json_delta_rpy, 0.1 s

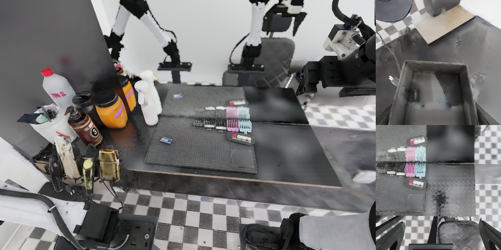R 275 -277 307, 47 -1 -88, -2 -100 0, 92. L 68 677 -18, 56 30 -78, 26 82 51, 82. Camera -79 -4 559, 68 10 -73, 9 -99 -5

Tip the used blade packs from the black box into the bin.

{"left": {"position": {"x": 2.3, "y": -8.1, "z": 12.9}, "rotation": {"roll": 1.5, "pitch": 3.9, "yaw": -0.5}, "grip": 0.74}}
